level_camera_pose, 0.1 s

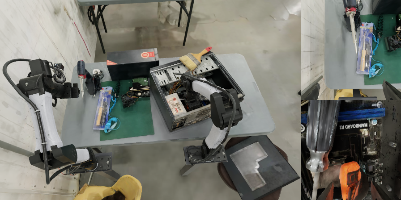R 237 932 497, 17 98 2, 26 -2 -97, 51. L -389 672 427, -3 89 46, 100 0 7, 92. Camera 979, -1 87 50, 100 1 0
R559733374517598502526498403051 L403668357497589546600500507092

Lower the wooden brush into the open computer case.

R559730374517598503526498403052
